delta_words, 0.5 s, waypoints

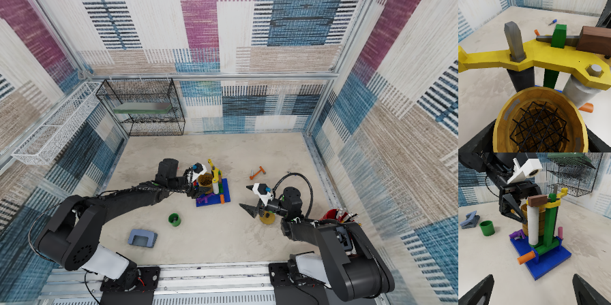R 61 666 303, -90 14 40, 41 2 91, 82. L -112 683 381, 79 50 35, 39 1 -92, 77. Camera 794, -1 78 62, 100 1 0

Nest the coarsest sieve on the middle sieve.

R right 0 tipaway 0 open 1 L left 3 down 8 near 4 tipnear 2 tipleft 1 close 1
